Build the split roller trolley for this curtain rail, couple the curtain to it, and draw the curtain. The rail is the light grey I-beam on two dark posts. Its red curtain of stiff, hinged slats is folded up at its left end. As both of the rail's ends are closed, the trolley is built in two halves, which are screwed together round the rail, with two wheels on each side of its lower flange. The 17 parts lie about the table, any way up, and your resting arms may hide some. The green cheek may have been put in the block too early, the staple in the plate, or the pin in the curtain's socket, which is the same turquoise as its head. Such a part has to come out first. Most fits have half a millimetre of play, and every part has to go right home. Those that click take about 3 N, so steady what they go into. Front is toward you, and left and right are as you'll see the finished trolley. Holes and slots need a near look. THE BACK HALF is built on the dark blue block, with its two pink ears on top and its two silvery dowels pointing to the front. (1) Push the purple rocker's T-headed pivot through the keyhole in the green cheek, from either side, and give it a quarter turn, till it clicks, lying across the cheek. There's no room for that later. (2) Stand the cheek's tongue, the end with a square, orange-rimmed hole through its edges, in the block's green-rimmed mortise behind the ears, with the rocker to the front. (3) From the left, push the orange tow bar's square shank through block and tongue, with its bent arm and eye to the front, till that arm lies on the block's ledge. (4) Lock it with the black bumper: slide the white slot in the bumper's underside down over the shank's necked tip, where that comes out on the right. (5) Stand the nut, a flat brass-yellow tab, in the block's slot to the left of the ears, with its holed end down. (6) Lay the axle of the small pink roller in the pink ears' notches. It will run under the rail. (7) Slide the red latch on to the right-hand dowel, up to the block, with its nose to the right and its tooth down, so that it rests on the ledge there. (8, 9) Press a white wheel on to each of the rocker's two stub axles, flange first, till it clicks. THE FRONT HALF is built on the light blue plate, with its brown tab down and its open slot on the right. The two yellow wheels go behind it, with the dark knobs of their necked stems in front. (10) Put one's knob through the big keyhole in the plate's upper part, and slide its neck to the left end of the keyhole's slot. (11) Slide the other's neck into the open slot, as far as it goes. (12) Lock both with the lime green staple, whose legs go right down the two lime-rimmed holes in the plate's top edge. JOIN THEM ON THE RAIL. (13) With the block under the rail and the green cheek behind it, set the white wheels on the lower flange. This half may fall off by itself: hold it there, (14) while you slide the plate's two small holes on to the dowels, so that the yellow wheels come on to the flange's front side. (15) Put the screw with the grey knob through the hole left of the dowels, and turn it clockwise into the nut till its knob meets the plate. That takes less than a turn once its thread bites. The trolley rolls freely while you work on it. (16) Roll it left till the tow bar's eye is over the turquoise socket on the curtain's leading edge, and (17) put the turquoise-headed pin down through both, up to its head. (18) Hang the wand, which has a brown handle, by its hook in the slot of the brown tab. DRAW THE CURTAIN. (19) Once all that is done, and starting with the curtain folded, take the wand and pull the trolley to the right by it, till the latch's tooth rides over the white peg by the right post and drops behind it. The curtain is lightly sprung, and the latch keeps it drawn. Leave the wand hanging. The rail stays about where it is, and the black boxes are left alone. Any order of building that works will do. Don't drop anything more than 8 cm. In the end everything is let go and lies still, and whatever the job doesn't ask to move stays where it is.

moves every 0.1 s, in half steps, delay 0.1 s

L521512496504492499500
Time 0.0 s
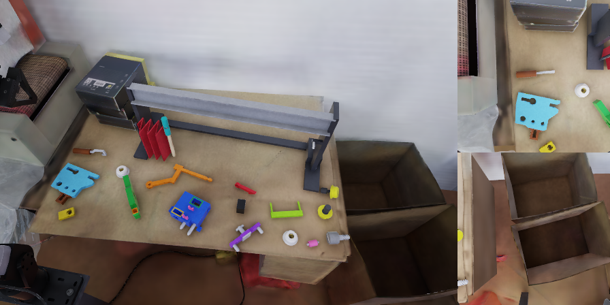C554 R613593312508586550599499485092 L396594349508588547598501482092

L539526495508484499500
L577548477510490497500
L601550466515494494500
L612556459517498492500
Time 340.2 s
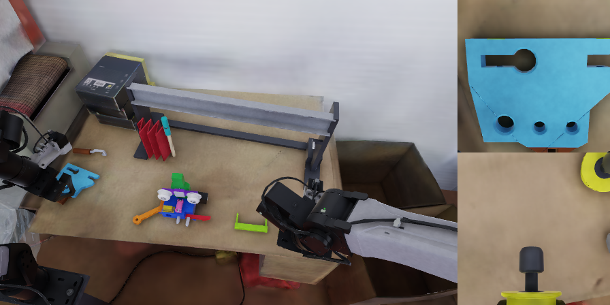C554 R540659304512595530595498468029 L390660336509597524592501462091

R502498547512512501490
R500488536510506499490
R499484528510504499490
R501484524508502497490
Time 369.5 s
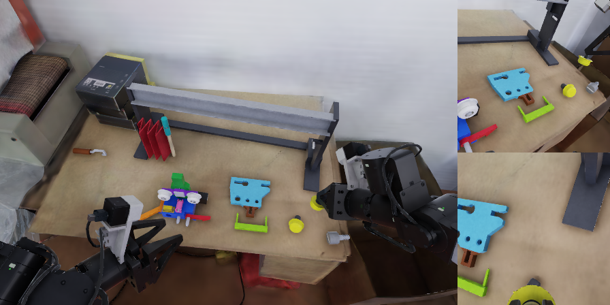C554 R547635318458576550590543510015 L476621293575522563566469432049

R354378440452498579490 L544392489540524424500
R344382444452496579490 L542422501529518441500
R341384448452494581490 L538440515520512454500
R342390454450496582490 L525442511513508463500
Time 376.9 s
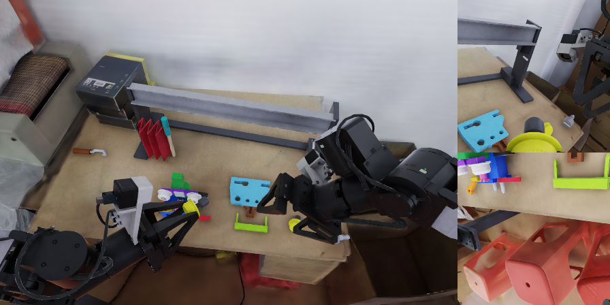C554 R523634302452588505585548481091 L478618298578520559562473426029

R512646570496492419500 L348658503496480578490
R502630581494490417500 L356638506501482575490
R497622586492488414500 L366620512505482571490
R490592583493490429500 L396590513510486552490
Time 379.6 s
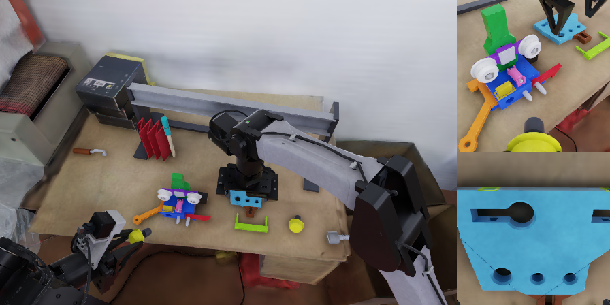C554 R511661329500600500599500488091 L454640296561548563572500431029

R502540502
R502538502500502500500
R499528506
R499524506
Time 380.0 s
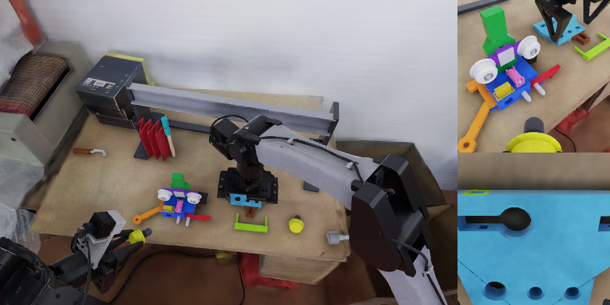C554 R512664328500600500599500488091 L454640296561548563572500431029

R500524502
R500524500
R500522500
R500520500
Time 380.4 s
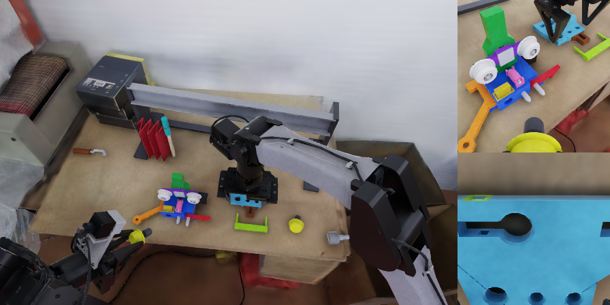C554 R512665328500600500599500488091 L454640296561548563572500431029

R500520500
R500516500
R498510502
R500506502
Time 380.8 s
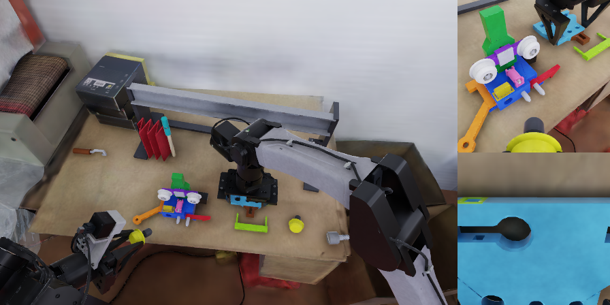C554 R512667328499600501599501488091 L454640296561548563572499431029

R500504500
hold
hold
hold
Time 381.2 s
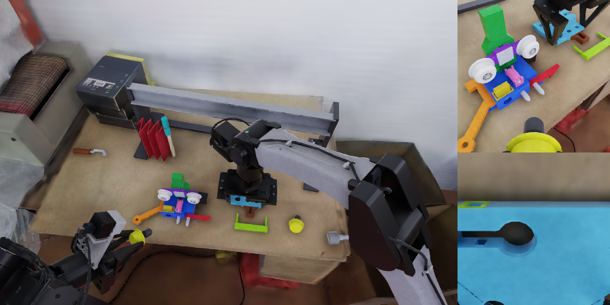C554 R512667329499600501599501488091 L454640296561548563572499431029

hold
R502500498498500498475
R502500498498500498475
R502498498498500498486
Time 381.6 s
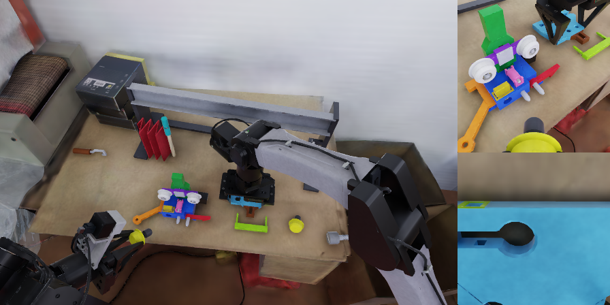C554 R512667329499600501599501488081 L454640296561548563572499431029

R502500498498500498486
R502498498498500498486
hold
hold
hold
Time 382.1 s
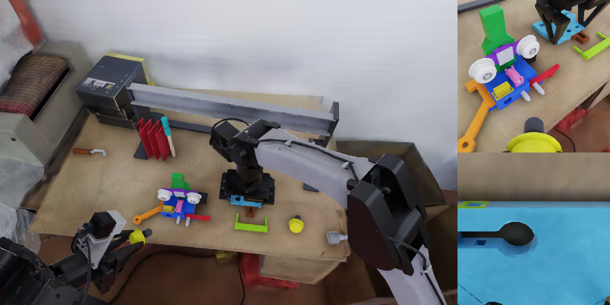C554 R512667329500600500599500488081 L454640296561548563572499431029

hold
R505490495
R509478491496500498490
R507462493
R504446497498504498490
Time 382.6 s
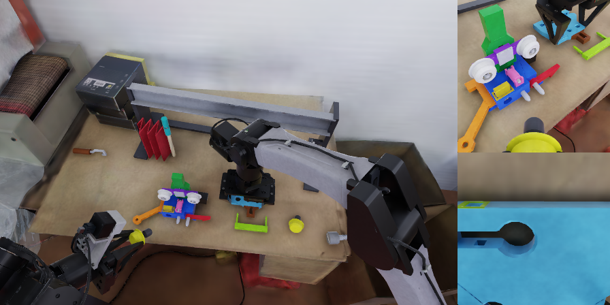C554 R513665328502600498599498488081 L454640296561548563572499431029

R478446479504506502490
R459452455505506505490
R448446417513498508490
R435428387521490513490
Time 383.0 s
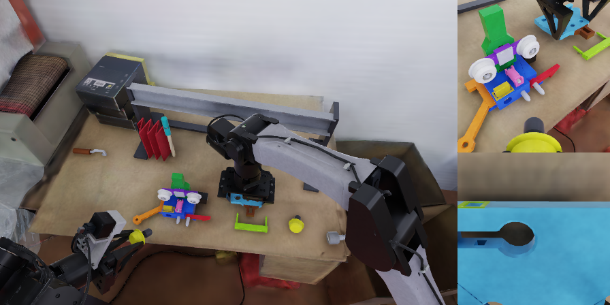C554 R510664323504600498599496486081 L454640296561548563572499431029

R451406403544468522490
R460384449567452532490
R478380481578442540490
R482386500583436543490
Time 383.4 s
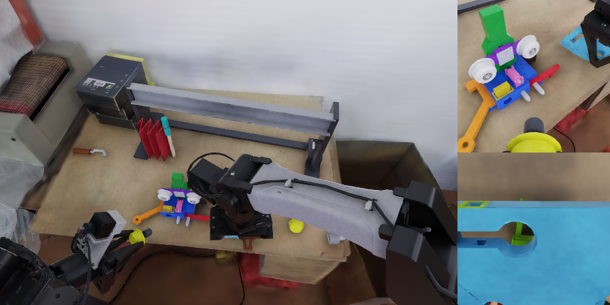C554 R510655303499598518599499511081 L454640296561548563572499431029

R482394500584434541490 L512476487486516500490
R478392495584432541490 L523452477470532500490
R474384495583430543490 L560392475458548481490
R478376497583430547490 L594344469454560462490
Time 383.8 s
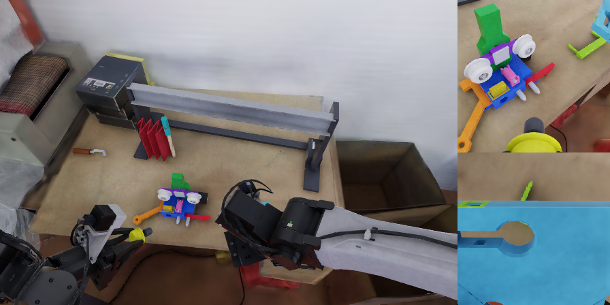C554 R515650298482590539592501540081 L456634297566553553568488428029

R480370498585428549490 L622334463462570451490
R481366494585426549490 L641336451471580442490
R477362491586424551490 L652352442486586436490
R476356485586420553490 L658360441496588431490
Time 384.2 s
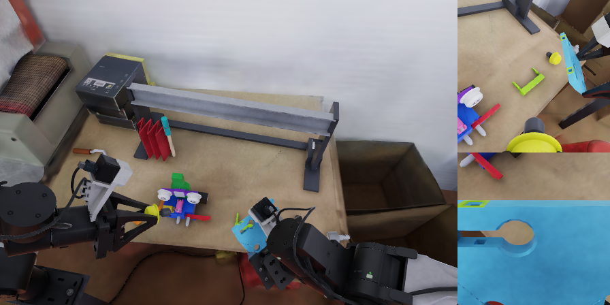C554 R520642294456572553573494568081 L472615299586544528546461420029

R480354483586418551490 L652362440512588423490
R486350484588418551490 L644350445523584414490
R488346482595418550490 L619358454531570415490
R489344474599414550490 L595362465534556420490
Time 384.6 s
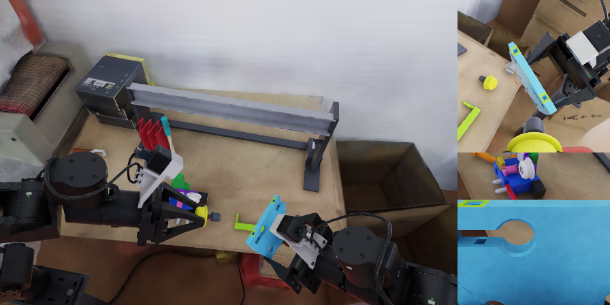C554 R525634295432550554550479584081 L494611296597524497509455411029

R490348469601412549490 L570392472528536439490
R491350459603410549490 L555418479519522460490
R490358450601408547490 L534434482514516471490
R489366442601404545490 L522444485509512479490
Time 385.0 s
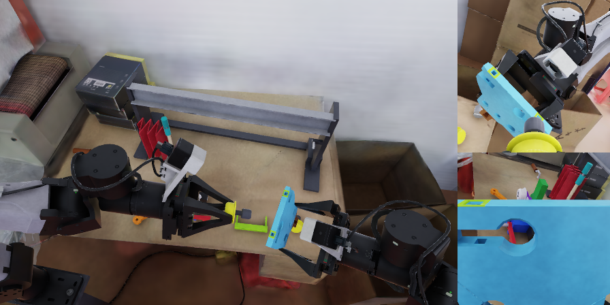C554 R528624298412524542530459586081 L502605295599508488492461408029

R473374471580428536490 L514454484508512483490
R460382499559452525490 L514458484506510485490
R449388502548468520490 L514460486506510485490
R447384502548476522490 L514462486506510487490
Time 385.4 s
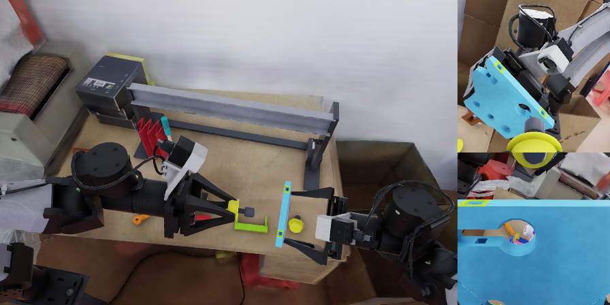C554 R523617303404511525516448584081 L503603295599505486489463408029

R462412483540480519490 L510468487505508489490
R479430477534484516490 L505480491503506492490
R493430479534488516490 L503492492
R495426479534488518490 L503500494
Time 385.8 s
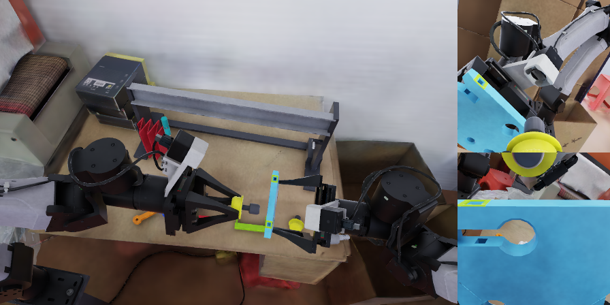C554 R520617303403511522513447584081 L504599294599500484485465407029

R495426479534488518490 L502502496
R495428479532488516490
R495434479530490516490
R496442481527492513490 L500504502
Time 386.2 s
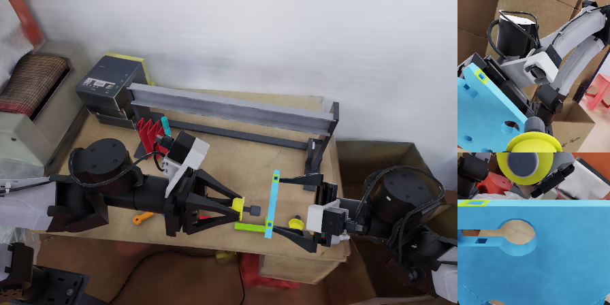C554 R519614303402507520513443581081 L504599293599500483484465408029

R498454486521494511490 L500504502
R501470492513498508490 L500504502
R500484498505500505490 L500504502
L500504502
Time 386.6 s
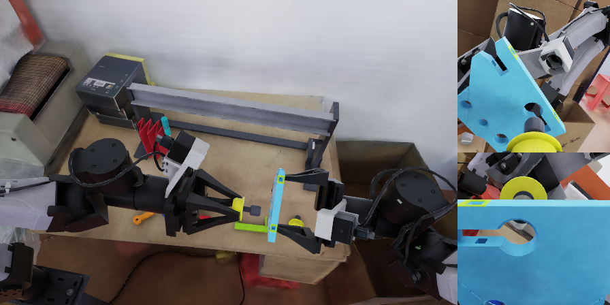C554 R519607301402500518514436575081 L504599293599500483484465408029

L500504502
R502506502 L500504502
R502506502
R502506502 L500504502
R502506502
R502506502
R502506502
R500506502
R502506502
R500506502
R500506500
R500506500
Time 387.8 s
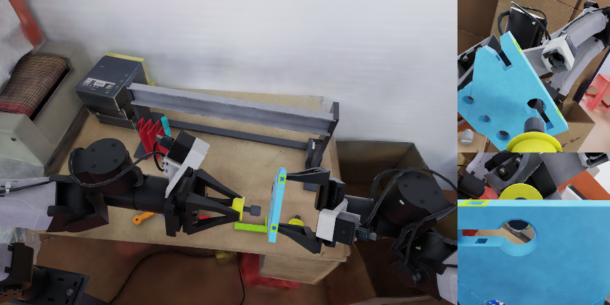C554 R519607300402499517514436575081 L504599293599500483484465408029

R500506500
R500506500 L508502499500500504490
R500506500 L514502498499502506490
R500506500 L519498496
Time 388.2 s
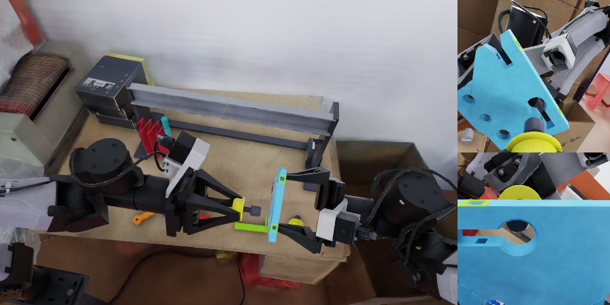C554 R519607300402499517514436576081 L506599294599502483485464408029

R500506500 L517492494
R500504500 L513490492
R500504500 L511490493502504498490
R500504500 L509492495
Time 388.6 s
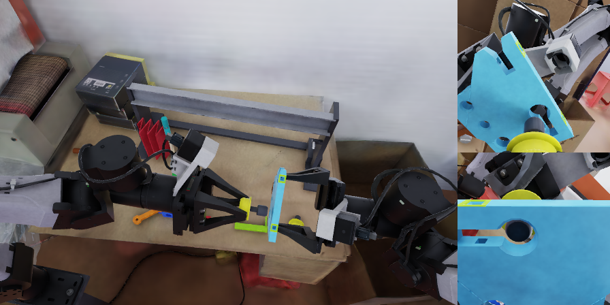C554 R519607300402499517514436576081 L507599293598503482485464408029

R500504500 L505494495
R500504500 L503492494
R500504500 L501490494
R500504500 L501490494
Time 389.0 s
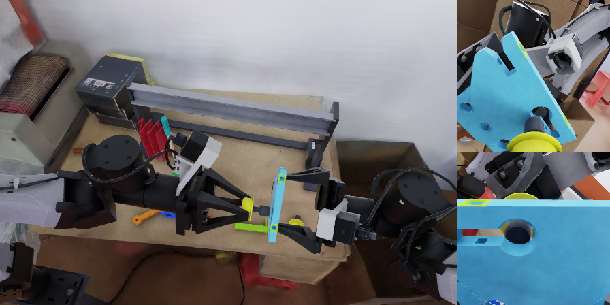C554 R519607300402500517514436576081 L508599294598503482485464408029

L501490494
L501492494
L501494494
L500496496
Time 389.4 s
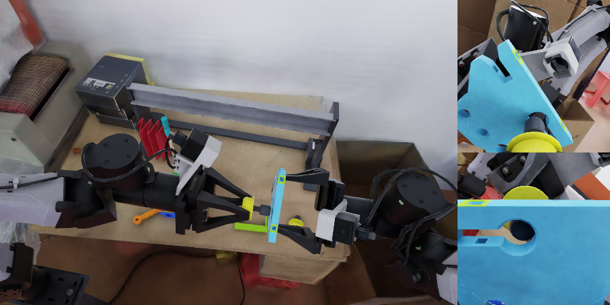C554 R519607300402500517514437576081 L508598293598502482484465408029

hold
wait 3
L504500499
L510502499
L514502498
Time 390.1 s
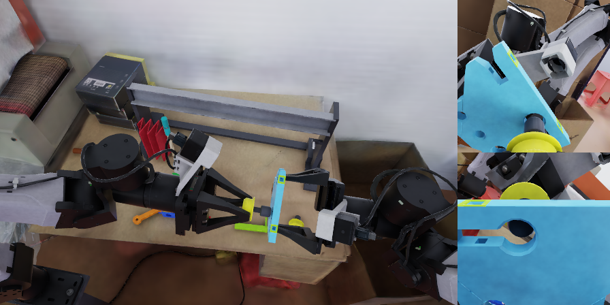C554 R519607300402500517513437576081 L508598293598502481483465408029

L518502500
L512498501
L508500501
L502500502
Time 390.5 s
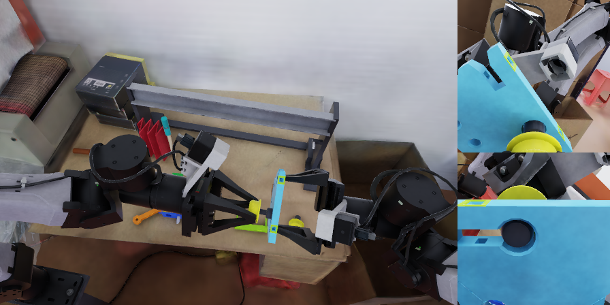C554 R519608300402500517513437576081 L510599292598503480482465408029

L500498504
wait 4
L506498503
L514496504499494496490
L520496502499494496490
L522494501499494494490
L522496499499494496490
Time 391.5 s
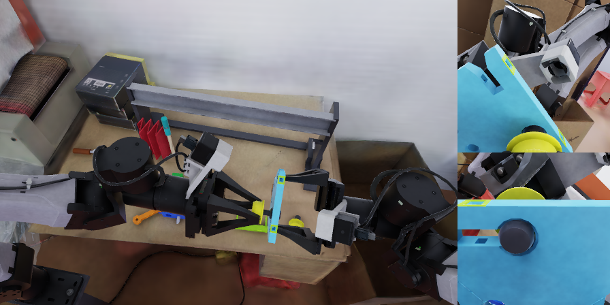C554 R519608300402500518513437576081 L513599292598502481483465408029

L522498499499494496490
L516498498496496498490
L510500499
L505496505
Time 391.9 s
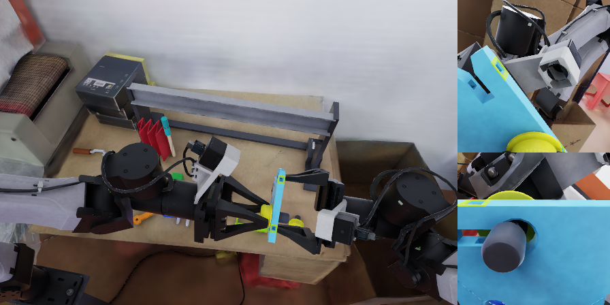C554 R519608300402500518514437576081 L515599291598501481483466408029

L505496505
L505496505
L505496505
L505496505
L505496505
L505496505
L505496505
L505496505
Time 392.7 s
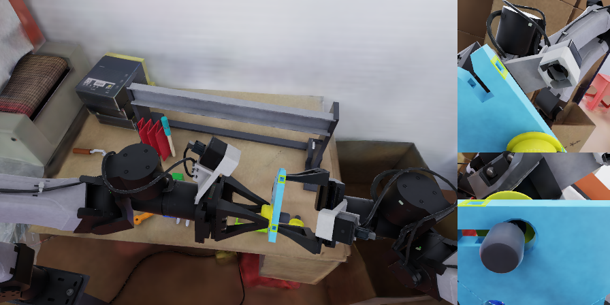C554 R519608301402500518514437576081 L515599291598500482483465408029

L503496504
L502500498
L503502494500498498490
L501508490
L498514484
R498504500 L496524479500502500490
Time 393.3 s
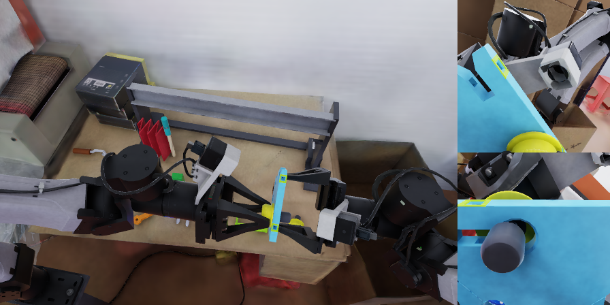C554 R519607300402499518514436575081 L515598290599499483484466407029

R498506500 L495532475
R498506502 L492546465497508508490
R498506504 L489560456496512516490
R498506504 L488570448496516520490
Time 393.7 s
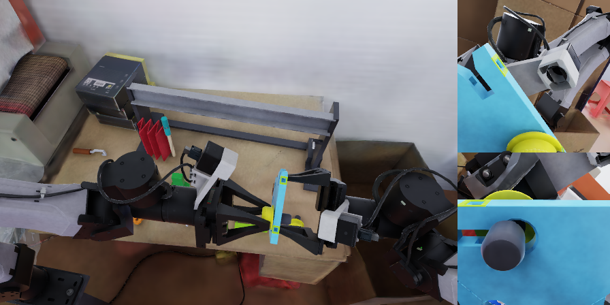C554 R519607300401499516513436576080 L515599289599496485485467407029

R499504506 L487582442495520524490
R499502510 L487580446495520524490
R500500514500506500490 L488576450495520524490
R502498516502508500490 L490574452495520524490
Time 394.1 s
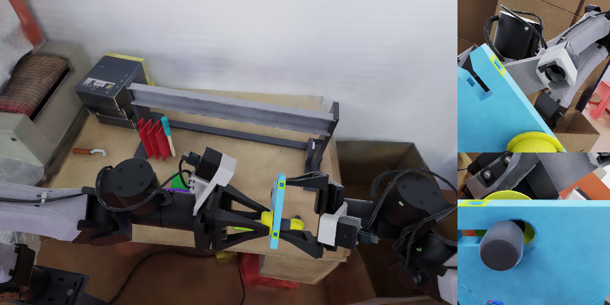C554 R519608298401500514510437577080 L515599288599496485485467407029

R502498516502508500490 L490574452495520526490
R502498516502508500490 L490574452495520526490
R502498516500508500490 L490574454495520524490
R502498516500508500490 L490574454495520524490
R500498516500508500490 L490574454495520524490
R500498516502508500490 L490572454495520524490
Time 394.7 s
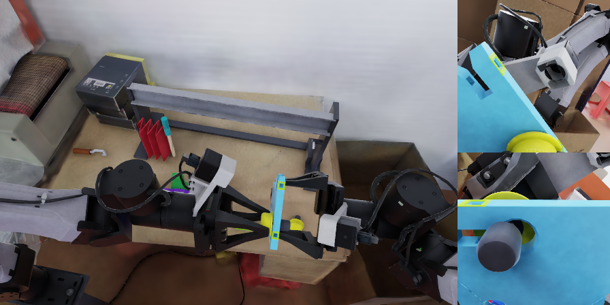C554 R519608298401501514510437577081 L515601286599497484484466407029

R500496514502506500490 L490558467496516520490
R500496514502506500490 L493550475496514518490
R501496512 L493546479496512518490
R501494512 L493544479496512516490
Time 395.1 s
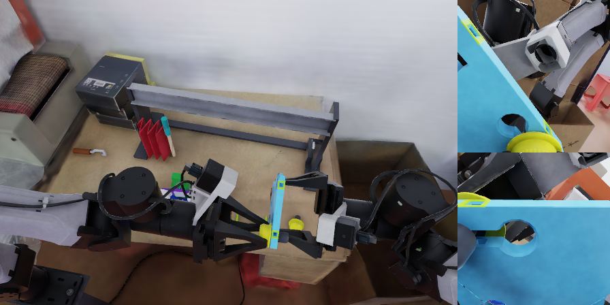C554 R519608299401501514510437577081 L514603285598499482483466408029

R501494510 L493542479496512516490
R501494510 L493542479496512516490
R501492510 L495542479496512516490
R501492510 L495542479496512516490
R501496506500502500490 L497520490499506508490
R500500500500500500490 L502500500500500500490
L502502500500500500515
L502502500500500500515
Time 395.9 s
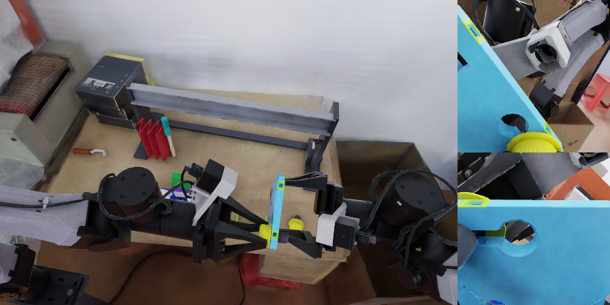C554 R519608299401501516511436576081 L514604285598499482483465408037

L502502500500500500511
R499500492
R497498492
R497498492
R497498490 L494500503
R497498492 L485500504
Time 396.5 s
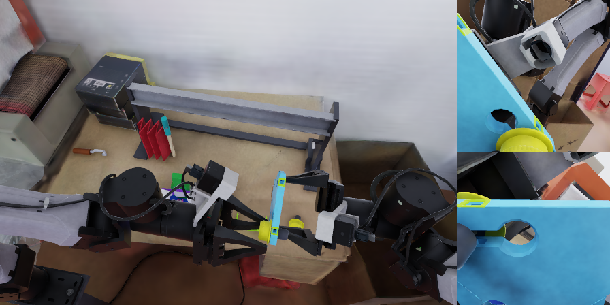C554 R519608300402501517513436576081 L514604284598500482483465408042

R497500490 L473500507
R498500488500492500490 L463492509
R498504484498490500490 L455474519501496494500
R496504481498488500490 L450456526501494488500
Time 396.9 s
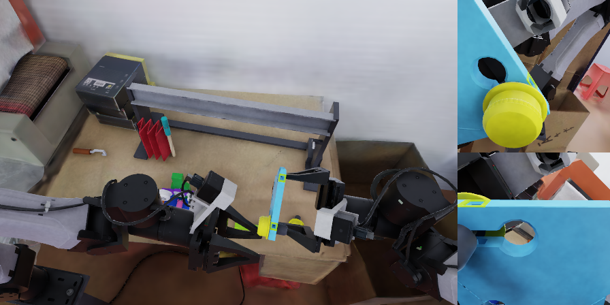C554 R519608301402501520515436575081 L510610282597505477481463409042

R496504479498488500490 L447448534504492486500
R498504484498490500490 L449454538504490486500
R505498489493502479490 L454458543503486488500
R515494494487514458490 L459460539501486488500
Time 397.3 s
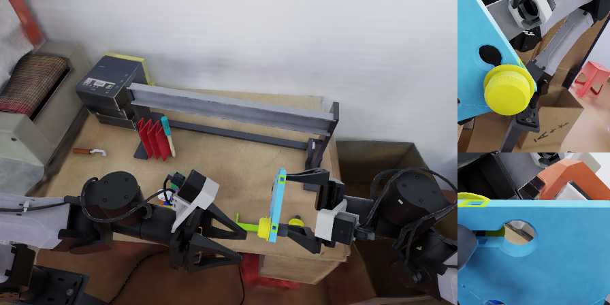C554 R519607301402505518511438577080 L504608282597504476479464409042

R543454477480526437490 L471462537501486488500
R568436458474534420490 L479464536503486490500
R597444433459540406490 L486464533503488490500
R619456414445544394490 L488464533503488490500
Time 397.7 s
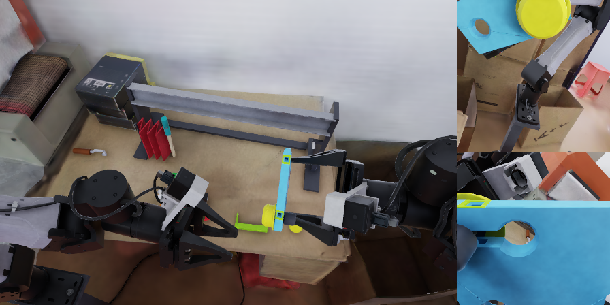C554 R523588298407524528507438578080 L502609283597504476479463409042

R625464401443540394490 L488462533503486488500
R628464391446534399490 L488460535501486488500
R606474408458524418490 L490464529501488488500
R583490430469514440490 L496478520501490492500
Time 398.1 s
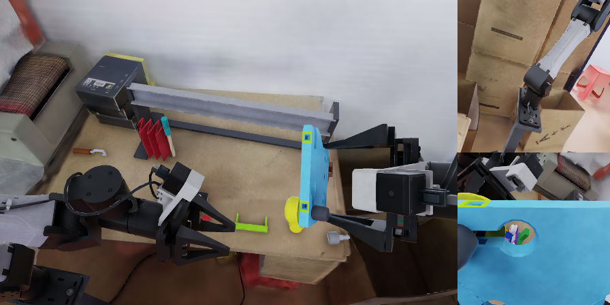C554 R532569288421552533501447585080 L501605285598501479481465408042

R562528455477510455490 L501492512500494496500
R543556475480508467490 L501496508
R528554485485504474490 L501494506
R517536492492502483490 L501494504
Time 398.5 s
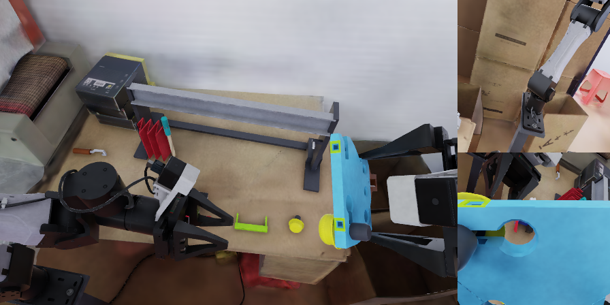C554 R537571284429563531498454589080 L501604286598500481482465408042

R511526495496502487490 L500494504
R508520497497500492490 L500496502
R506516499497500494490
R504512500
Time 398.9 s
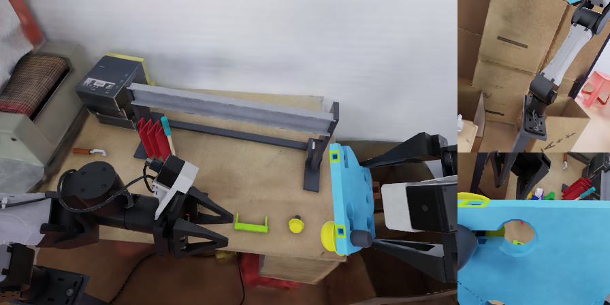C554 R538573283431566530497456590080 L501604287598499481482466408042

R502510500
R502508502
R500506502
hold
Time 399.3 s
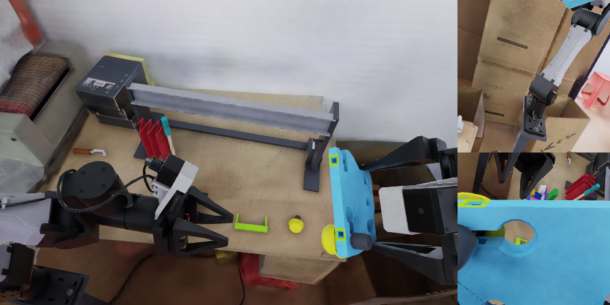C554 R539575283433568530496457590080 L501604287598499481482465408042

hold
L504516513501478510500
L509530527502456520500
L522550531503436529512
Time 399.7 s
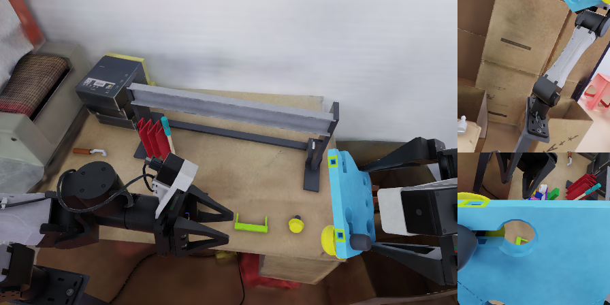C554 R539575283433568529496456590080 L501605288600502492494464407045

L533564526504426535512
L552588533506418537507
L567608545507410539500
L572638553507408543500
